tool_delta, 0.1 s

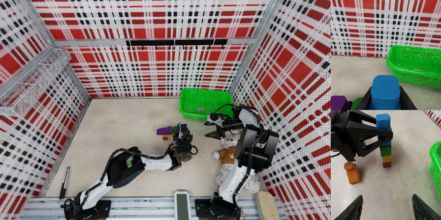R 229 665 407, -82 55 13, 17 1 99, 71. L 84 655 426, -2 -1 100, 100 -4 2, 31. Camera 805, -1 77 64, 100 1 0

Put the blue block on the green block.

R500500500500500500501 L496500501500501500469
